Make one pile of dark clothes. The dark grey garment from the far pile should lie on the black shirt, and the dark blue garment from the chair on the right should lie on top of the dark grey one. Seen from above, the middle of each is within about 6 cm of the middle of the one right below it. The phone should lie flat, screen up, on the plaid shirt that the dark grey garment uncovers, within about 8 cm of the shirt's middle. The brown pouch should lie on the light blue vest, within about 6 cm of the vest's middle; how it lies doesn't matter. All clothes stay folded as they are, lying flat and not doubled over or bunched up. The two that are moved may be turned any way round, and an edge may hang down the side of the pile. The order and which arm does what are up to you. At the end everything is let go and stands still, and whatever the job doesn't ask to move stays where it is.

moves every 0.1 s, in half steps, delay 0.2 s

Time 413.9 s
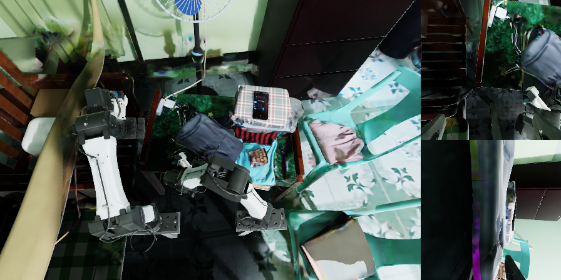C563 R496733351538533587521406526037 L429670347500588547600498504095

R460530429460496510500
R459502425464492511510
R469478435468492511508
R489440462468490509516
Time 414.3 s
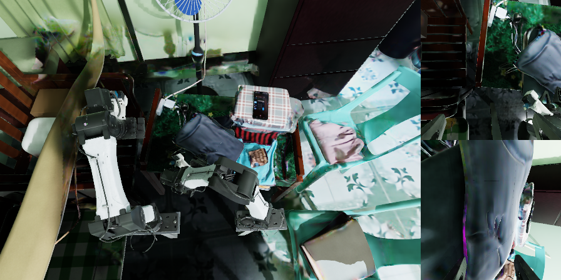C563 R491733345532550580528414543055 L429670347500588547600498504095

R494406483470484510512
R495404495473482508514
R496418499475480502507
R498462498479484495500
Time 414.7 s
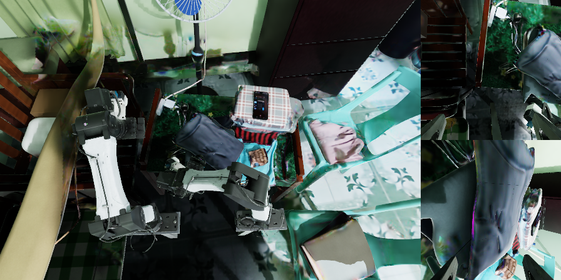C563 R488722339522562576531422555074 L429670347500588547600498504095

R499494496483488491500
R499510496487492492500
R496510497491496495500
R494508501494498497500
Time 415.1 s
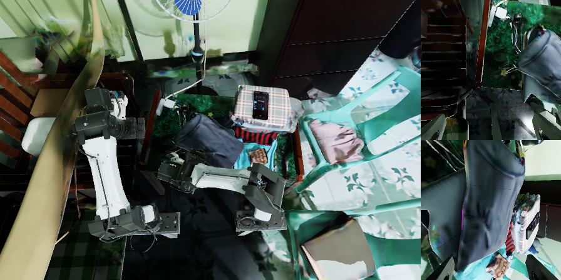C563 R488714339516567572528427562079 L429670347500588547600498504095

R494506501
R493506503
R493506503
R496506501
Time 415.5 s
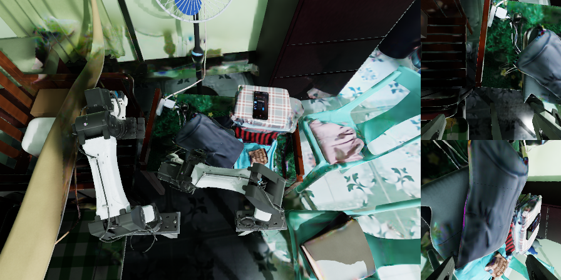C563 R488714338516568571527427564079 L429670347500588547600498504095

R496506501
R498506500
hold
hold
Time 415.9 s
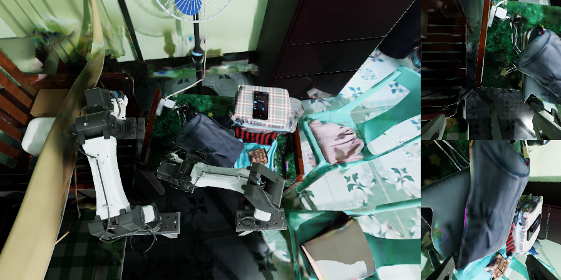C563 R487715339517569570526428564079 L429670347500588547600498504095

hold
hold
hold
hold
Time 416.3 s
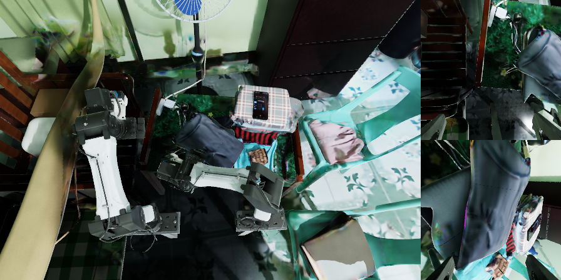C563 R487715338517569570526428564079 L429670347500588547600498504095

hold
hold
hold
hold
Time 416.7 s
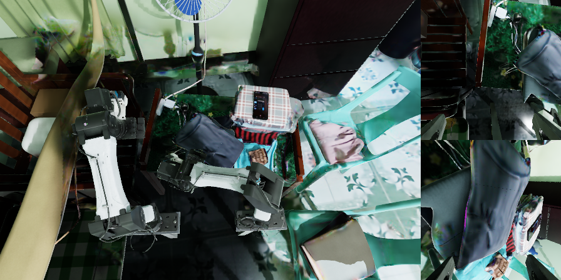C563 R487715338517569570526428564079 L429670347500588547600498504095

hold
hold
hold
hold
